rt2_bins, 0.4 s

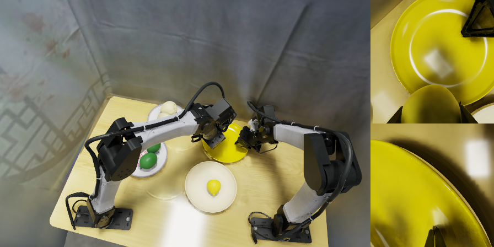R 329 -182 17, 21 46 -86, -30 -81 -51, 0. L 302 -65 103, 30 -25 -92, -75 -66 -7, 53. Camera -129 24 855, 54 2 -84, 6 -100 1

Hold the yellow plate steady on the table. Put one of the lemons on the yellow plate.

0 128 128 128 128 128 128 255 154 120 111 121 129 124 129
